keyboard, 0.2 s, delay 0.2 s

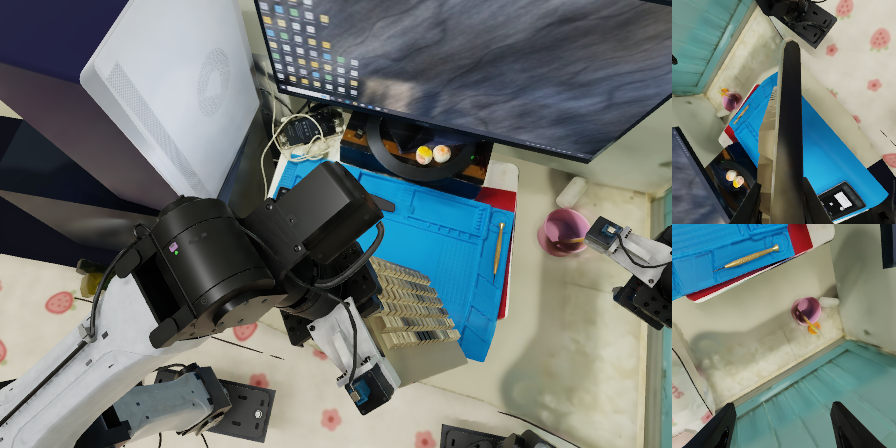R 412 583 164, 9 92 38, 58 -36 73, 69. L 33 489 94, 52 85 -4, -77 45 -44, 26. Camera 807, 0 93 38, 100 0 0

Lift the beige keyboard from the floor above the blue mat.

L> d17 r1 w13 x26
